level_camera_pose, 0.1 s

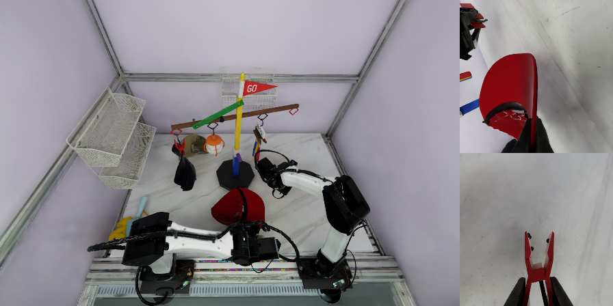R 265 808 474, 44 80 40, 72 -5 -69, 26. L 84 766 264, 18 68 71, -26 73 -63, 4. Camera 885, 1 77 64, 100 -1 0
R566702369544580540572495431026 L521691316518568571474573437004

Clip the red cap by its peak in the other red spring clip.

R568691370546577543578488438015 L523688316530570565480571433001
